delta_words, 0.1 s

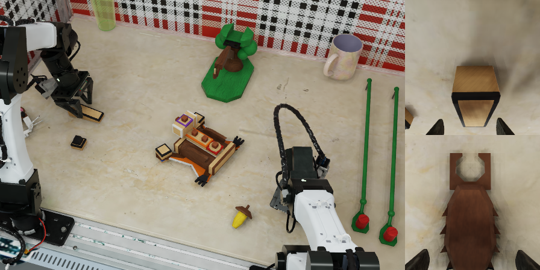R 238 920 546, 25 88 41, 86 0 -51, 83. L -321 914 855, 24 97 -8, 30 1 95, 53. Camera 952, 0 77 64, 100 0 0

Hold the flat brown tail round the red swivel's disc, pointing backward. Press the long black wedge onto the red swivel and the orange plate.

R right 3 down 6 away 9 tipaway 2 ccw 1 close 1 L left 1 down 11 away 5 tipaway 1 tipleft 1 open 1
